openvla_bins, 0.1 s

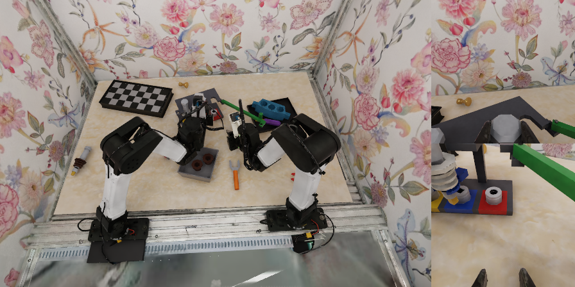R 67 -54 950, -35 -46 81, 92 -36 19, 29. L -51 -162 891, 10 -88 47, 100 8 -6, 27. Camera 834, -3 -53 -85

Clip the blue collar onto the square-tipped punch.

128 128 128 128 128 128 82 127 128 128 128 128 129 0
